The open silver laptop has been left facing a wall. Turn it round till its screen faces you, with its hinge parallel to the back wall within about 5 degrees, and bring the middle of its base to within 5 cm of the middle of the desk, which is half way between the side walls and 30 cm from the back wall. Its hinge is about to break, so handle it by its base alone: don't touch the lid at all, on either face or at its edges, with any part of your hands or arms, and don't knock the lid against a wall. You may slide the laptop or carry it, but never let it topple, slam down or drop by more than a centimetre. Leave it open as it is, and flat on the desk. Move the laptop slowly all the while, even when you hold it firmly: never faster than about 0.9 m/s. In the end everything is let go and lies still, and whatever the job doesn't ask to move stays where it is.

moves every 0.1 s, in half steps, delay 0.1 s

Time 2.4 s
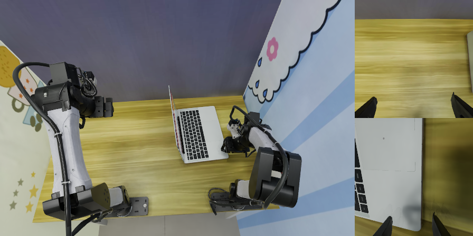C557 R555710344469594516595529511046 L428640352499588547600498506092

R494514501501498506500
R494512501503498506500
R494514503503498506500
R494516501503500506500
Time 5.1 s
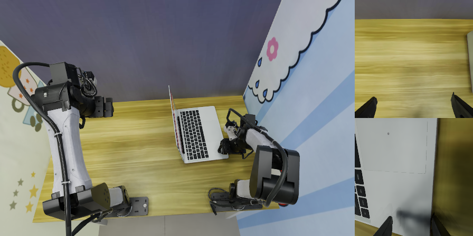C557 R551713344467593515594532512045 L428640352499588547600498506092

R442484488501494522500
R427482480499494526500
R418482475498494529500
R411480472496494531500
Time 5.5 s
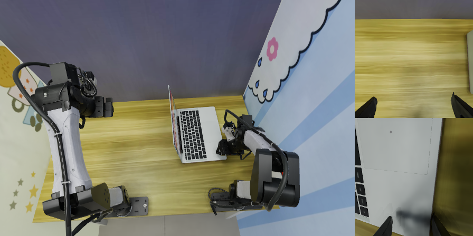C557 R548713342467593514594531512045 L428640352499588547600498506092

R409480472494496531500
R407478472492496531500
R410478474492496531500
R425478482496498531500
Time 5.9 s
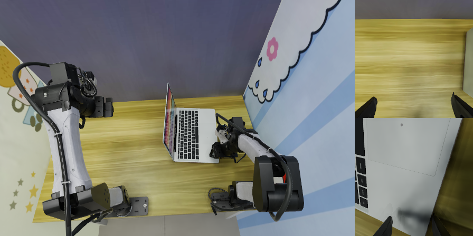C557 R540713338464593510593535513045 L428640352499588547600498506092

R431478485496498529500
R436476488498498529500
R438476490498496527500
R447478493499496526500
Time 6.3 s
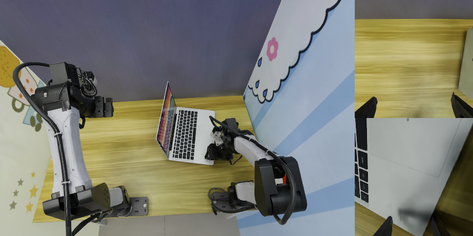C557 R536713335462592507592537511045 L428640352499588547600498506092

R455478496501496526500
R465480497501496520500
R471484496500496518500
R477486495500496514500
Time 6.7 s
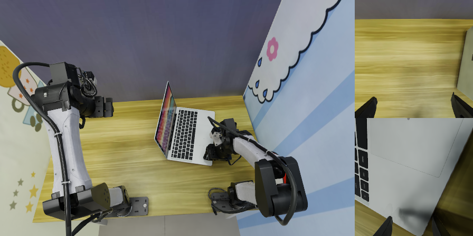C557 R534712335461592506592538509045 L428640352499588547600498506092

R481490492500496512500
R487492492499498508500
R487494492499498506500
R487494492499498508500
R487494494501498508500
R487494494501498508500
R487494494499498506500
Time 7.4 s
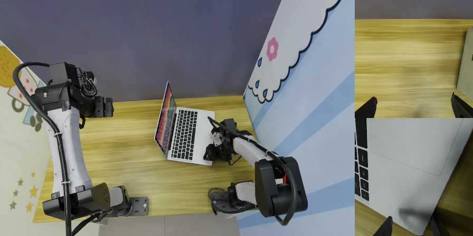C557 R534712335461592506592539509045 L428640352499588547600498506092

R487494496499498506500
R487494496501498506500
R489494495501498506500
R489494495499498506500
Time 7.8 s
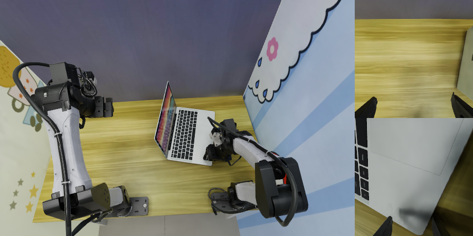C557 R534712334461592506592538509045 L428640352499588547600498506092

R490494497499498506500
R490494499499498506500
R492494499499500506500
R492494501
R492496501
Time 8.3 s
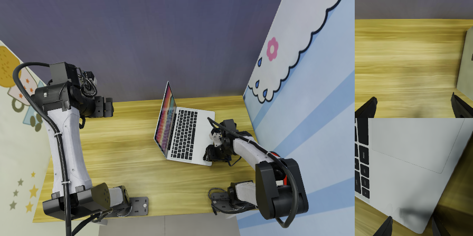C557 R533712334460592506592539509045 L428640352499588547600498506092

R497496504
R499498504
R499498504
R499498504
R499498504
R499498504
R499498504
R499498504
R499498504
R499498504
R492496503503498504500
R486496504503498506500
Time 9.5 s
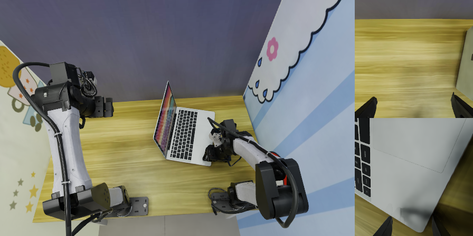C557 R533712333459591505591541509045 L428640352499588547600498506092

R482492504503496508500
R481492507505496509500
R468488504506494511500
R456484502506492511500
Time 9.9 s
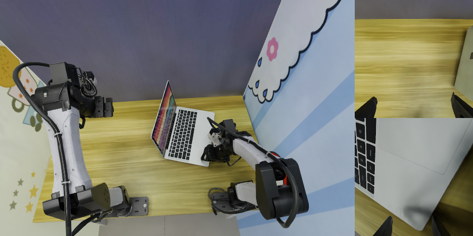C557 R531711333455589504589545509045 L428640352499588547600498506092

R439486494506488511500
R439494484501490506500
R454504486499496494500
R464510491498502488500
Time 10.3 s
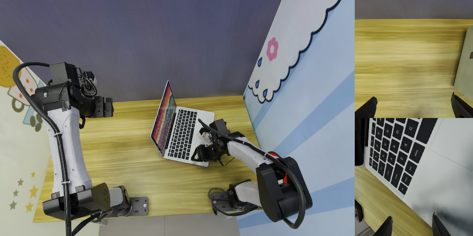C557 R519708332444583502581555520045 L428640352499588547600498506092

R486514500500506486500
R493516507502508484500
R496518513504508483500
R496518515504508483500
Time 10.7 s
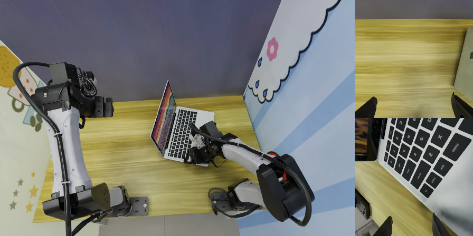C557 R510707328441580497578558523045 L428640352499588547600498506092

R509516519506510481500
R515514524508510481500
R526518525509512479500
R531522522509512477500
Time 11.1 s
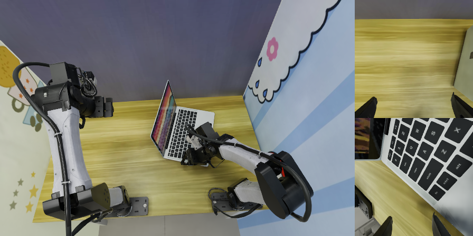C557 R507707327441580495578559522045 L428640352499588547600498506092

R537526519506512473500
R541530517506512471500
R544532514506512469500
R546532514506512469500
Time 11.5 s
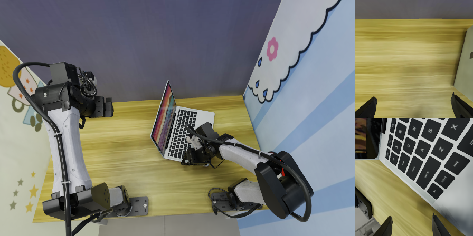C557 R508707327442581495579558520045 L428640352499588547600498506092

R545532516506510471500
R541528517508510473500
R539528517509510475500
R537528517509510475500
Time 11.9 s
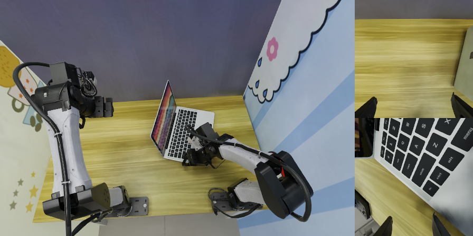C557 R509708326443582494580557519045 L428640352499588547600498506092

R537526517509510475500
R539526517509510475500
R534524516507510477500
R528522514508508481500
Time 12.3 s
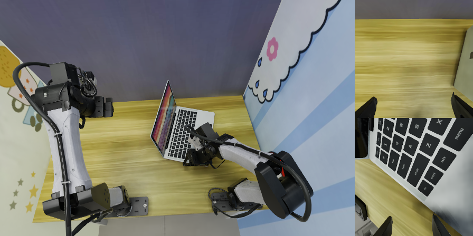C557 R510709326445584495582554519045 L428640352499588547600498506092

R524518511506506483500
R519514508504504487500
R515512506503504490500
R515512504503502492500
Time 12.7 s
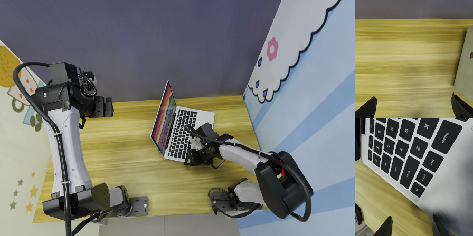C557 R511710327449586497584551519045 L428640352499588547600498506092

R515512504503502492500
R515512504503502490500
R515512504503504490500
R515512504503504492500
R515512504503504492500
R515512504503502490500
R515512504503502490500
R513510504503502492500
R513482504503504492500
R513454504503502492500
R515444536510490497540
R502434576521476509540
R491438584524470517523
